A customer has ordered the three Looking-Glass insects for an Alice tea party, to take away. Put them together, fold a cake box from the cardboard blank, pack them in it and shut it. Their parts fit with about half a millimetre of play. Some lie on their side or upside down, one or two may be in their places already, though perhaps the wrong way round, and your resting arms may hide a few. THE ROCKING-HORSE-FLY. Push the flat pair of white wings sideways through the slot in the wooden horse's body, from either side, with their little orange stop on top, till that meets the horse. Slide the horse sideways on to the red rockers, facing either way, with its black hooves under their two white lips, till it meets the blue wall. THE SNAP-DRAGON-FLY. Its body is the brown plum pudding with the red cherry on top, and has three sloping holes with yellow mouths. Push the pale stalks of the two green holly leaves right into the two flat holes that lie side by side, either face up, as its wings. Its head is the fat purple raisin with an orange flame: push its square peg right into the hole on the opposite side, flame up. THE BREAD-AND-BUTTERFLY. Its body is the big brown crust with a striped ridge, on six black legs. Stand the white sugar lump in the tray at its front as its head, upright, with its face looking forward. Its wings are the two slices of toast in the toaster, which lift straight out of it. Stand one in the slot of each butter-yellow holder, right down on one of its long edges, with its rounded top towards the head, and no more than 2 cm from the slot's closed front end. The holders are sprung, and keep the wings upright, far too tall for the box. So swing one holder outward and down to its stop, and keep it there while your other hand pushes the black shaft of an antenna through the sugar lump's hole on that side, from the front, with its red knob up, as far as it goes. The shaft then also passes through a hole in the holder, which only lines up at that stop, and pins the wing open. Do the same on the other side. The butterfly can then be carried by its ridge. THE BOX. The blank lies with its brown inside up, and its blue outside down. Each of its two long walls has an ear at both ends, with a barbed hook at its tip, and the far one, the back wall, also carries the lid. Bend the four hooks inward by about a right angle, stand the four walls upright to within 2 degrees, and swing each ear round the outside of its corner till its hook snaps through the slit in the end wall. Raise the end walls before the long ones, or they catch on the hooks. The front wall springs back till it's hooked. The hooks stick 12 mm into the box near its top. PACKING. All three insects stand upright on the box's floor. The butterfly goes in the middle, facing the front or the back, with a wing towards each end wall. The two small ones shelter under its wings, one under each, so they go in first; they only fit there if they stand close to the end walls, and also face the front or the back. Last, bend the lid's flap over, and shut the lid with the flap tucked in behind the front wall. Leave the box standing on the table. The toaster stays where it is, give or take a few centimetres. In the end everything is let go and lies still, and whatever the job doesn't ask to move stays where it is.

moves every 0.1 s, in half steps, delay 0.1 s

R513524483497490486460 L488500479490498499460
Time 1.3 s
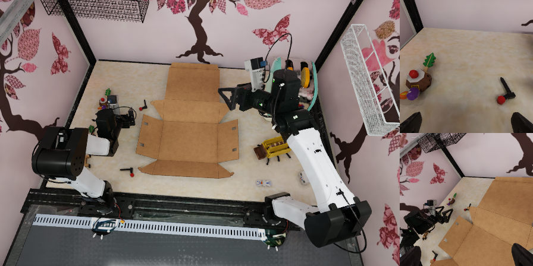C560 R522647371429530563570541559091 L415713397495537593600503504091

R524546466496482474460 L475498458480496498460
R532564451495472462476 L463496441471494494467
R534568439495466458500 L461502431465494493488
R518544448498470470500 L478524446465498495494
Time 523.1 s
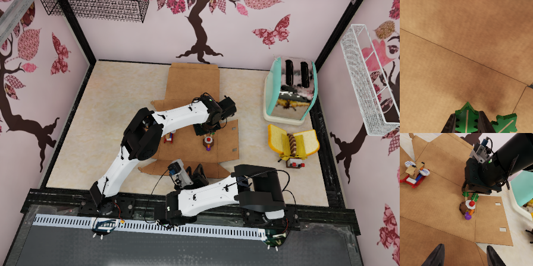C560 R496701327509532594582443512043 L505724379489594532595500532023

hold
L504502496
L503502492
L503502492
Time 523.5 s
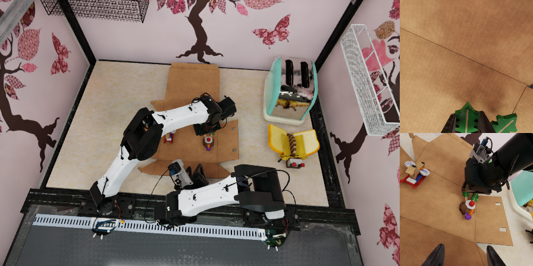C560 R496701327509532594582443512043 L505724379489594532595500533023

L502502494
L502502494
L502502496
L502502496500500500518
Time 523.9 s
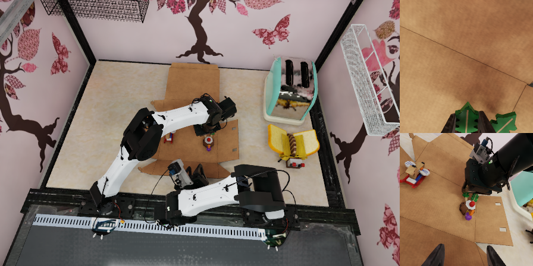C560 R496701327509532594582443512043 L505724378489594532595500533023

L502502496500500500518
L502502496500500500511
hold
hold
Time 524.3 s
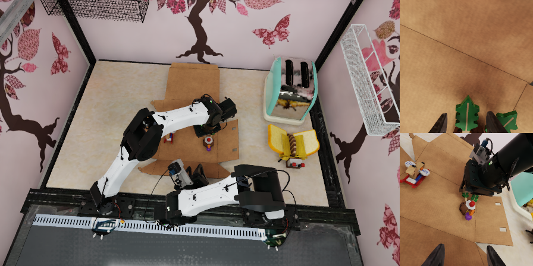C560 R496701327509532594582443512043 L505724378489594532594500533040

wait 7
L502482494
L503464486
L507446481
L509430481
L505444488
L498468494
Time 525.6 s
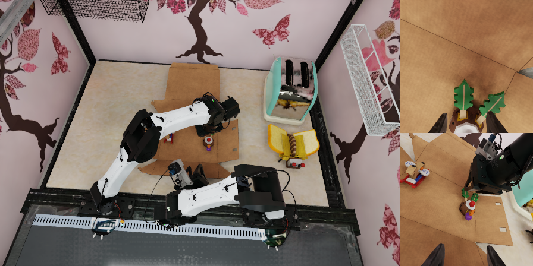C560 R496701327509532594582443512043 L508718375491594533595498532040

L492490497
L494498500
L496498502
hold
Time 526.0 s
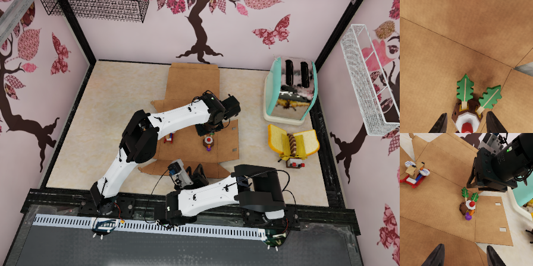C560 R496701327509532594582443512043 L507715374490594533595499532040

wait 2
L498498504
L500498504
hold
L500504502
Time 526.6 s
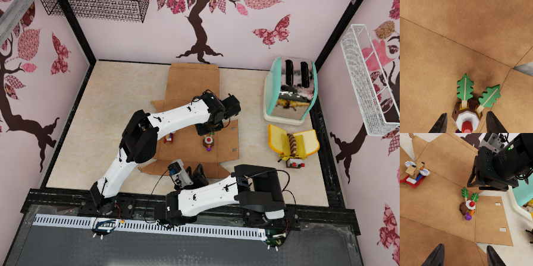C560 R496701327509532594582443512043 L507714374490594533595498532040

L498506500
L498508502
L481486511500502500495
L461464521502504496495
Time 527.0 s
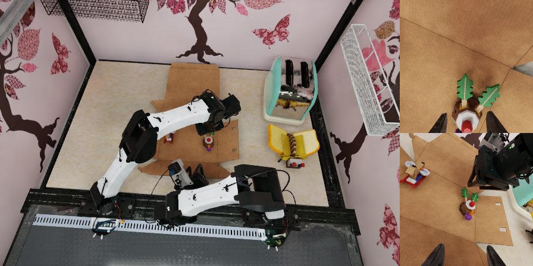C560 R496701327509532594582443512043 L507714374490594533595498532039

L446444528504508494495
L452448528504508494495
R509502513496500504495 L452452532505510490495
R518504529493502511495 L452468530503514490495
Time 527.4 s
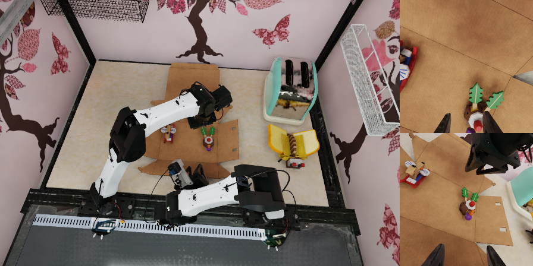C560 R496701327509532594582443512042 L499705378493593536595495532032

R527504542489504515495 L442474532501516492495
R519496537489504517495 L460476531501514490495
R515500537487502519495 L460478533505516488495
R515506539487502517495 L456488531505520486495
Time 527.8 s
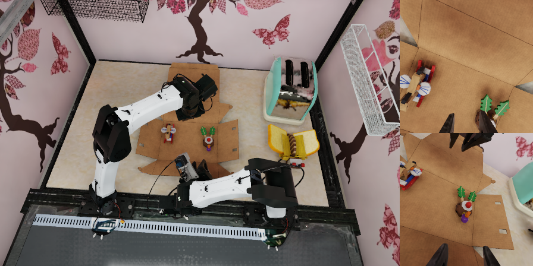C560 R500701332509536593585448512035 L489699382496592538595492529025

R524510546483502519495 L443490536505520486495
R513504539487502517495 L459488537505516486495
R511506539486500521495 L465488541507518483495
R511508545484500523495 L463496539507522481495
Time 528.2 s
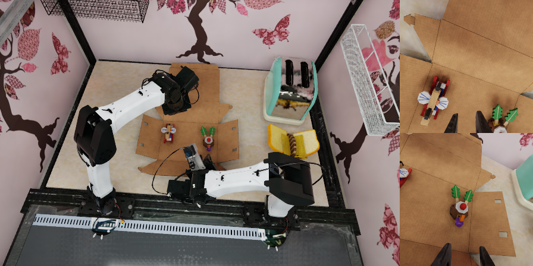C560 R505702338509542591588454512028 L478696387502591541596487526018

R522510554482500525495 L451502540507524481495
R513502545486500523495 L461498539507520483495
R507502546486498527495 L467496543511522481495
R510504553484496529495 L467502543511524481495
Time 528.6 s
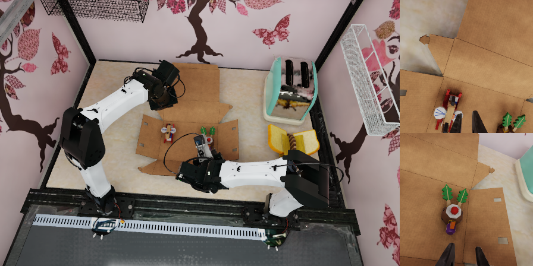C560 R511704346509549587592462512022 L468696392508590542596481521010

R521508567482498531495 L453510544511526481495
R510500551488496527495 L463504541511522483500
R500498550488494529495 L467506543513524481500
R502500554486492531495 L469510542513526481500
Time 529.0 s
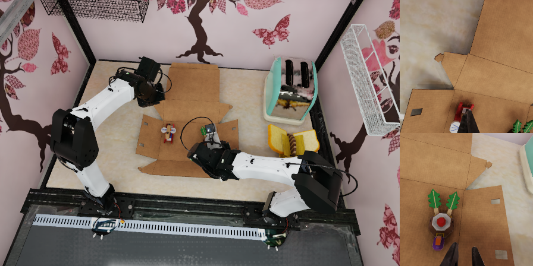C560 R517706355508557582596472510015 L457697398515589543596476517000

R517500567485496535495 L457518545514526479500
R508496552490494531495 L467512541513522483500
R500494550490492531495 L473520538515522483500
R500494554490490533495 L477530542517524483500
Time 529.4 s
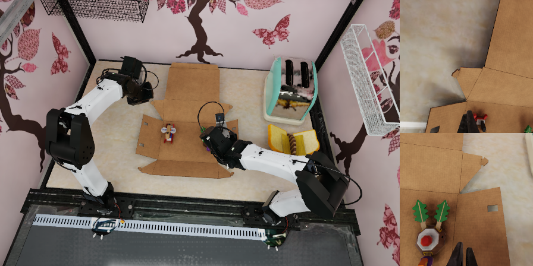C560 R523708363504564577598483508004 L447701403522587545595470512000

R515494569489494537500 L469548542515526481500
R504488558494494531500 L473542538513520485500
R495486561494492533500 L487548537511520487500
R493482571493490535500 L500556530509520487500
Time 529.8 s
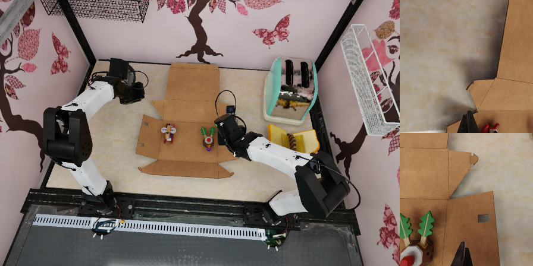C560 R530710370500571570600495506000 L439705407528583547593465506000

R506480586493494539508 L500564528509520487500
R515480591493496541500 L502562522507516489500
R509482588493492541500 L507554519507512489500
R506482586493492539500 L517542517507512491500
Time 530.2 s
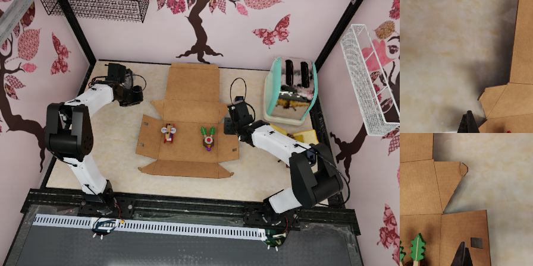C560 R536712381493577564600509501000 L438712409532582547593462502000

R510482585493492539500 L521540514507510491500
R514484581491492539500 L523544512506510494500
R518486577489492537500 L525546508506510494500
R513494569490492533500 L521538508504510494500
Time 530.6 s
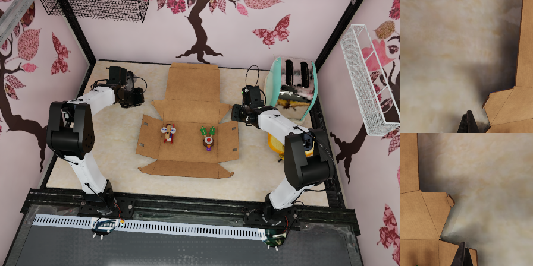C560 R542712394483580558597524495000 L438716410533581548592462500000

R505500560492490531500 L521530506504508494500
R498504548494490527500 L519522507504508494500
R495498535498492520500 L519520507504508494500
R488498525503492516500 L516522503502508494500
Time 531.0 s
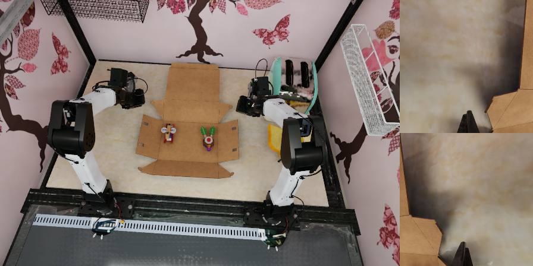C560 R546715402474582551593535492000 L439717410534581549592462500000

R483500519507492512500 L516522503502508494500
R483504519509494509500 L516522501502508494500
R486500521509494509500 L518522501502508494500
R486498521511496509500 L516524501502508494500
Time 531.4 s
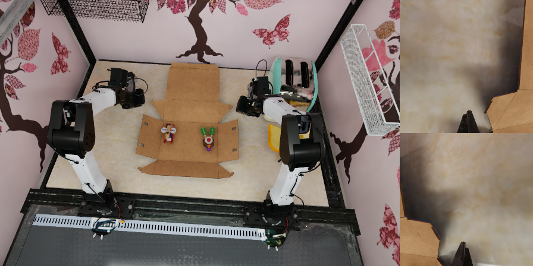C560 R545718403472582549593537492000 L439717411534581549592462500000

R485502519511496509500 L516522503502508494500
R485504519511496509500 L516522503502508494500
R483510515509496507500 L516520503502508494500
R483510513509496507500 L516520503502508494500
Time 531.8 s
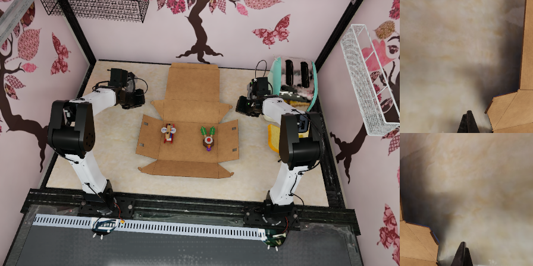C560 R545719404471582550593537492000 L439718410534580549592462500000

R483504513509496507500 L516522501500508494500
R485498513509496507500 L516520503500508494500
R485494513509496507500 L516520503502508494500
R487494513509496507500 L516520501502508494500
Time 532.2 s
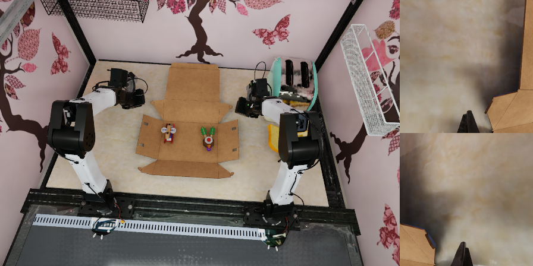C560 R545721404471582550592537492000 L439718410534580549592462500000

R487494513509496507500 L516522501500508494500
R487494513509496507500 L516520501500508494500
R487496511507496508500 L516520503500508494500
R487496511507496508500 L516520501500508494500
R487496509507496508500 L516520503502508494500
R489496509506496506500 L516522503500508494500
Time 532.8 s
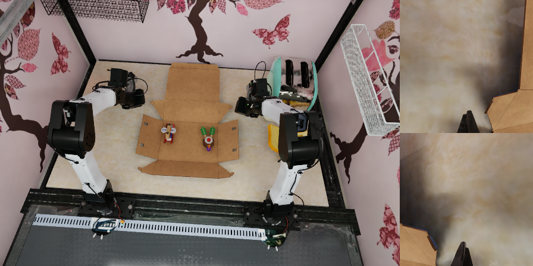C560 R544720404471581551592538493000 L439718410534580549592462500000

R488496507504496506500 L516522501500508494500
R490496507504496506500 L516520501500508494500
R488496507504496506500 L516520503502508494500
R488496507504496506500 L516520503502508494500
R490496507504496506500 L516520503500508494500
R490496507504496506500 L516520503500508494500
R490496507504496506500 L516522501500508494500
R490496507504496506500 L516522501500508494500
R490496507504498506500 L516520503502508494500
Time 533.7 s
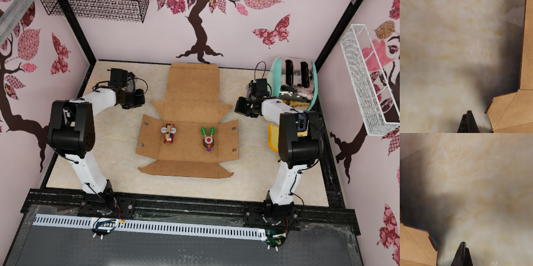C560 R544720404470581551592539493000 L439718410534580549592462500000

R492496507504498504500 L516520503502508494500
R494498504 L516522501500508494500
R496500502 L516520501500508494500
R496500502 L516520501500508494500
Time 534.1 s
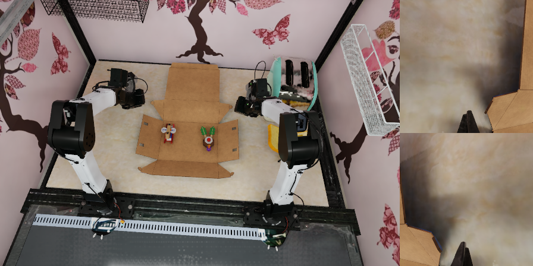C560 R544720405469580552592540494000 L439718410534580549592462500000

R496500502 L516520503502508494500
R496500500 L516522503502508494500
R496500500 L516520503500508494500
L516520501500508494500
R496500502 L516520501500508494500
L516520503500508494500
L516522501500508494500
R492500501 L516520503500508494500
R486500501 L516522501500508494500
R488500501 L516520501500508494500
